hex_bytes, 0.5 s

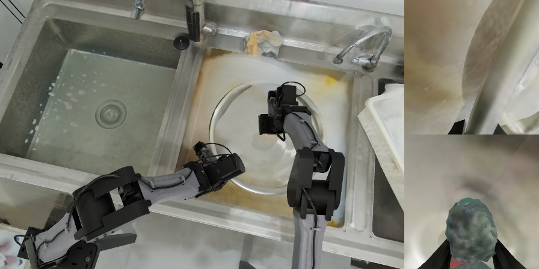R 236 961 340, -8 98 21, 100 7 4, 50. L 83 904 174, 39 87 31, 68 -50 54, 19. Camera 896, 0 95 31, 100 0 0

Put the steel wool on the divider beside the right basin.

7FD8007FE8127FE7D6E957FB7FE7FE800800800FFF
